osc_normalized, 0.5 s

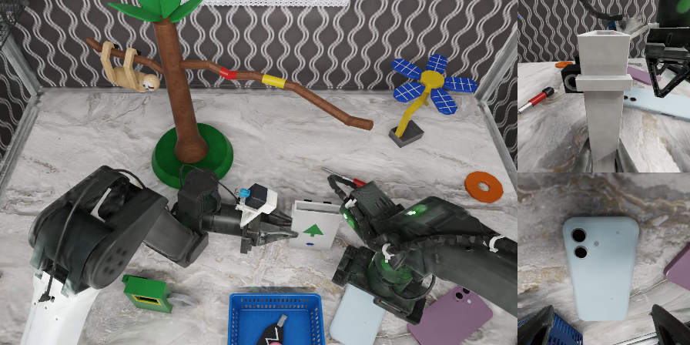R 203 -188 58, -2 0 -100, -50 -87 1, 92. L 329 -62 59, -12 -99 -8, -99 12 0, 20. Camera 0 4 714, 57 0 -82, 0 -100 1

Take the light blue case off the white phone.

[0.005, 0.002, -0.121, 0.002, -0.004, 0.000, -1.00, 0.000, 0.000, 0.000, 0.000, 0.000, 0.000, 1.00]
